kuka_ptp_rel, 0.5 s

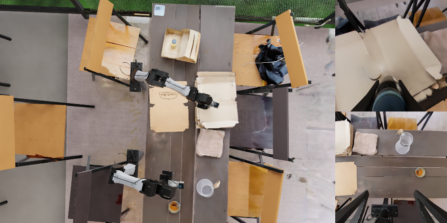R joints -12 76 97 -83 -5 -12, 273 -352 318, 47 -1 -88, 1 -100 1, 95. L joints -19 121 89 -19 0 0, 515 129 90, 59 -21 -78, -33 -94 0, 40. Camera 228 8 1987, 0 3 -100, 100 4 0

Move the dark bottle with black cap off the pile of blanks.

L: PTP_REL {A1 -0.03, A2 0.03, A3 0.18, A4 -0.05, A5 -0.02, A6 -0.02}
L: GRIP(27.6)
